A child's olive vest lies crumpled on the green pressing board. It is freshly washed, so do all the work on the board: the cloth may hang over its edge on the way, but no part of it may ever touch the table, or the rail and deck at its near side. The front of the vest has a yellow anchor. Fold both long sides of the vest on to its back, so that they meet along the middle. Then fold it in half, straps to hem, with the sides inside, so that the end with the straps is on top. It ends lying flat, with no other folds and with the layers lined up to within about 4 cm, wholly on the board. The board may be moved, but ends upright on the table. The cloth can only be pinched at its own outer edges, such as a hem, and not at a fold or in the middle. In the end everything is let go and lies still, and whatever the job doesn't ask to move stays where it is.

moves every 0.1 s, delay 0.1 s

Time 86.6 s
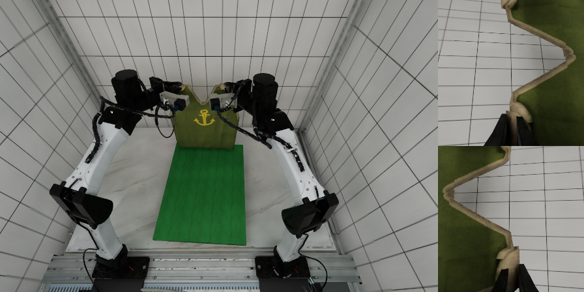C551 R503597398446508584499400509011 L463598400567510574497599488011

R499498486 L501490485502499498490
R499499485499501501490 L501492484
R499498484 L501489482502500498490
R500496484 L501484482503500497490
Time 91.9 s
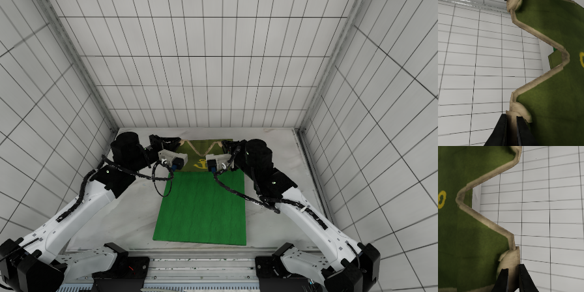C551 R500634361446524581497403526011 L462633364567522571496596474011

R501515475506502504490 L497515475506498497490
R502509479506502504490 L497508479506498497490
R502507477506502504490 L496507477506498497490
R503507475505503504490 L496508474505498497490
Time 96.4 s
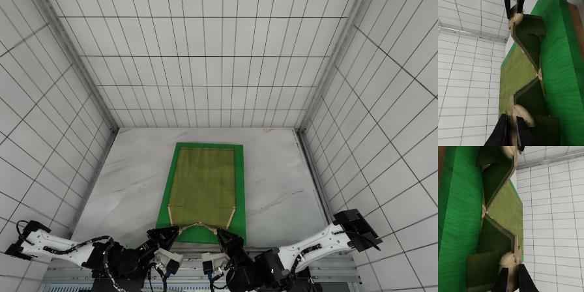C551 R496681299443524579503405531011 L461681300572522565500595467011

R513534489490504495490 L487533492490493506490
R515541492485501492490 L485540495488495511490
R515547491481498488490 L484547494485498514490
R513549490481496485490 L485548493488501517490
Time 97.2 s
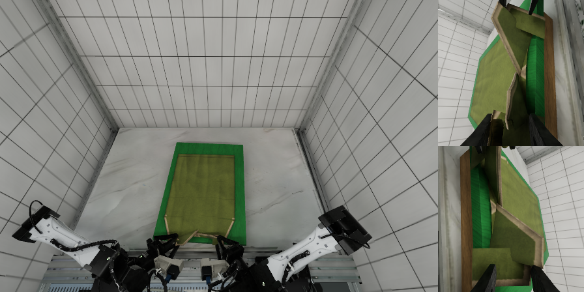C551 R496689293445536576512414549039 L460690294569537562505584445040

R509516499497497490500 L494511501501501508500
R509514500499498491500 L495507501501500506500
R507508502501499493500 L498502501
R507499499502500497500 L496497498
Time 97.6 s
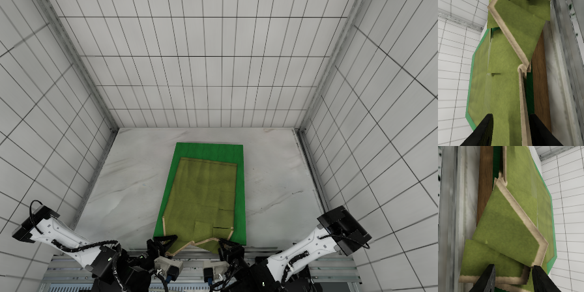C551 R498695292446545571502416554040 L458694294566542562497584446040

R507493496503501499500 L494493494
R507490493 L493490492
R505486494503502502500 L493486495501498497500
R503484496502503504500 L492486500502496497500
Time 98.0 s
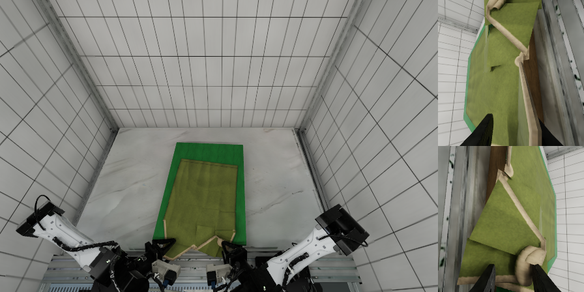C551 R501696290447547570497416554040 L457695291567545559493583445040

R502484497503503505500 L492487501502496497500
R501484497503503505500 L492487500502496497500
R501483496503502505500 L493487500502496497500
R499483498503502506500 L494487501502496496500
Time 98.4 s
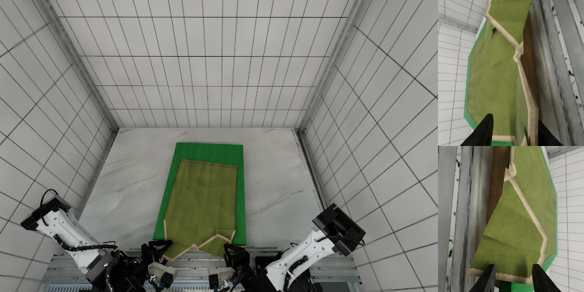C551 R503695287448549571497417555040 L454693289567546559492583444040

R497484500503502506500 L496488503503496496500
R496486501504502506500 L499489504503497496500
R494486500504501506500 L501489504503497496500
R493485500504500506500 L502488503502498496500
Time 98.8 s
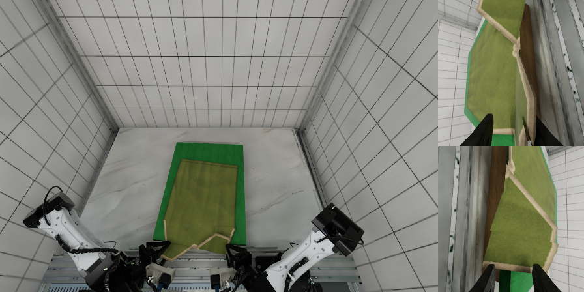C551 R504695287449549571498417555040 L453693289566546560493583444040

R492485500504500506500 L502488503502498496500
R493487500503500505500 L502490502502499497500
R495491500503500504500 L501494502502499497500
R498495501 L500497501
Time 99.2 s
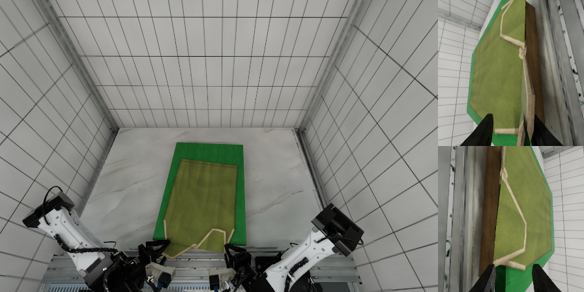C551 R503691287447545572501415553040 L453691290566543562497584445040

R499498500
hold
hold
hold
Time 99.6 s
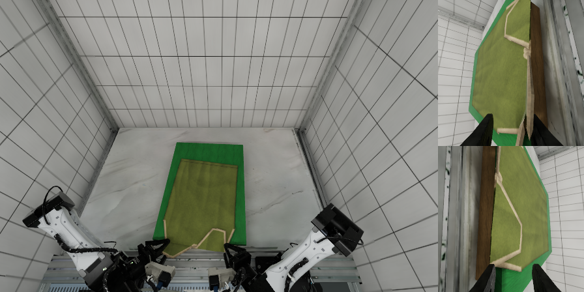C551 R502691287447543573502415552040 L453690290566541562498584446040

hold
hold
hold
R502482503492500500500
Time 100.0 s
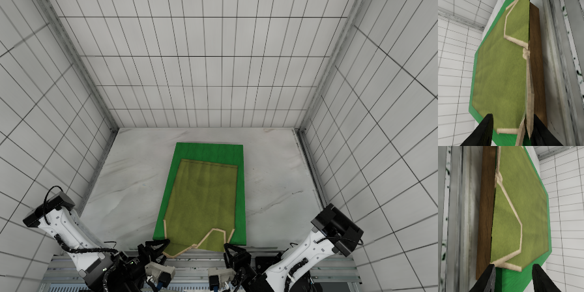C551 R502691287447543573502415552040 L453690290566542562498584446040

R503463506486500500500
R502462520483500500500
R502475532486500497500
R502495537490497492500
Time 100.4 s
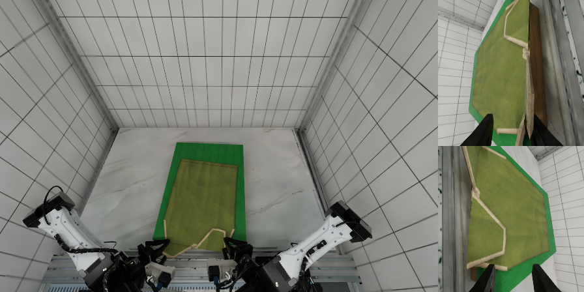C551 R503677294448549569513424564040 L453690290566542562498584446040

R494502532492492492500
R488503530491490494500
R483504529491488496500
R480503528490487499500
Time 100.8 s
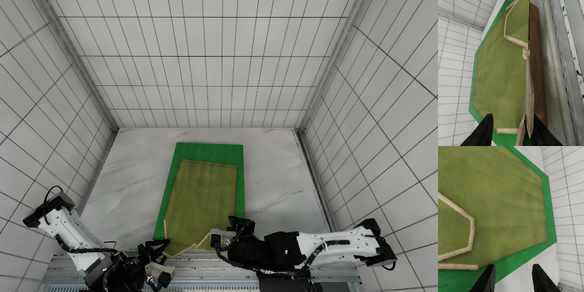C551 R506676308455557569513428568040 L453690290566542562498584446040

R477500529489486503500
R475497529489486505500
R473493531489486508500
R472490532489486510500
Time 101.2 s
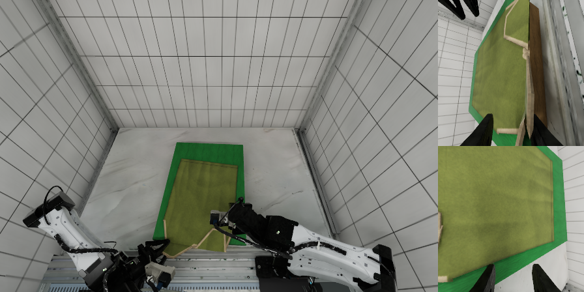C551 R506680322460569560510438578040 L453690290566542562498584446040

R473491534489487511500
R474493534489488511500
R475492535489489512500
R477493536489490512500
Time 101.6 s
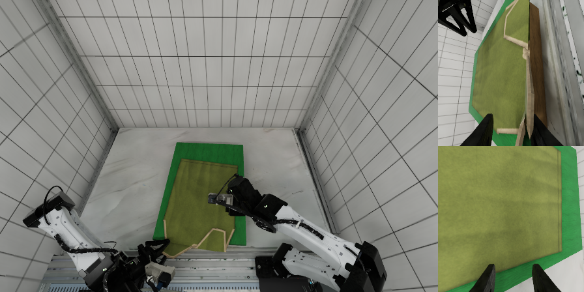C551 R504682334459577550511450586040 L453690290566542562498584446040

R479495538489491512500
R481497538489492511500
R483498537489493510500
R485500536488493510500
